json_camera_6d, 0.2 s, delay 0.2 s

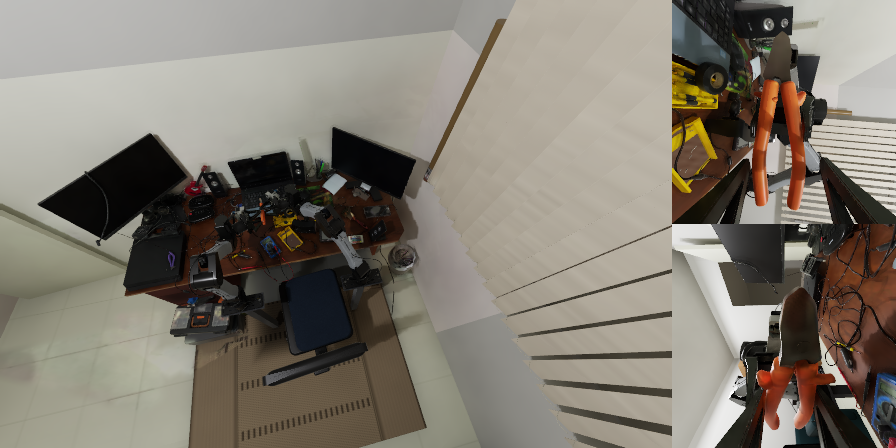R -382 -68 1241, -92 35 -18, 3 51 86, 47. L -387 -40 1213, 78 -49 38, 2 -58 -81, 71. Camera 1239, -1 -51 -86
{"right": {"position": [-0.382, -0.068, 1.241], "rotation": [-0.389, -0.785, 0.482, 0.028, 0.513, 0.858], "gripper": 0.047}, "left": {"position": [-0.387, -0.040, 1.213], "rotation": [-0.622, -0.644, 0.445, 0.024, -0.583, -0.812], "gripper": 0.071}}

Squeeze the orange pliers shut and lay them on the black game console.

{"right": {"position": [-0.382, -0.068, 1.241], "rotation": [-0.389, -0.785, 0.483, 0.028, 0.514, 0.857], "gripper": 0.002}, "left": {"position": [-0.387, -0.040, 1.220], "rotation": [-0.628, -0.641, 0.442, 0.027, -0.585, -0.811], "gripper": 0.073}}
